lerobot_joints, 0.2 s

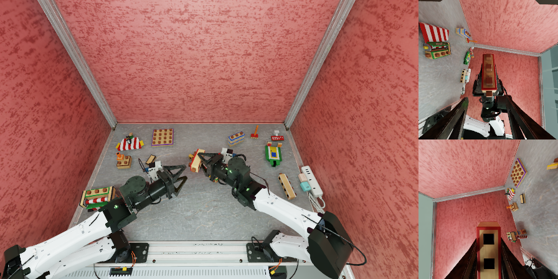R joints 41 70 41 23 -8 98, 293 -12 269, 64 76 -10, -18 2 -98, 31. L joints -49 48 33 8 1 -97, 217 49 279, 64 -76 -11, 17 0 99, 63. Camera -122 -36 893, 63 -1 -77, -1 -100 1
{"right_j1.pos": 41.2, "right_j2.pos": 70.1, "right_j3.pos": 41.4, "right_j4.pos": 22.9, "right_j5.pos": -8.4, "right_j6.pos": 97.7, "right_grip.pos": 34, "left_j1.pos": -49.4, "left_j2.pos": 48.0, "left_j3.pos": 33.4, "left_j4.pos": 8.0, "left_j5.pos": 0.6, "left_j6.pos": -97.2, "left_grip.pos": 68}

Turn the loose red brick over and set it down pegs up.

{"right_j1.pos": 41.2, "right_j2.pos": 70.1, "right_j3.pos": 41.4, "right_j4.pos": 22.9, "right_j5.pos": -8.4, "right_j6.pos": 97.7, "right_grip.pos": 19, "left_j1.pos": -48.9, "left_j2.pos": 52.2, "left_j3.pos": 35.1, "left_j4.pos": 10.4, "left_j5.pos": 1.7, "left_j6.pos": -97.6, "left_grip.pos": 68}
